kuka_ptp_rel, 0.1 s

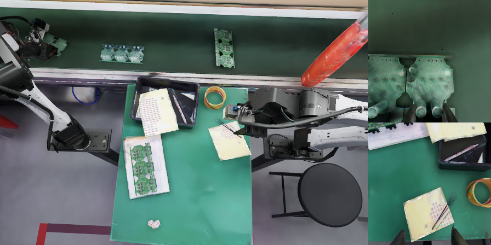R joints 81 59 59 -57 -4 -6, 30 -149 202, 2 56 -83, 100 -3 0, 47. L joints 37 110 67 -26 33 51, 381 582 40, 57 -25 -79, -36 -93 4, 26. Camera -198 13 962, 29 1 -96, 4 -100 0

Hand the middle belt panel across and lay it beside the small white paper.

R: GRIP(47.3)
L: PTP_REL {A1 0.04, A2 -0.83, A3 1.39, A4 -2.13, A5 0.06, A6 0.03}
L: GRIP(15.4)
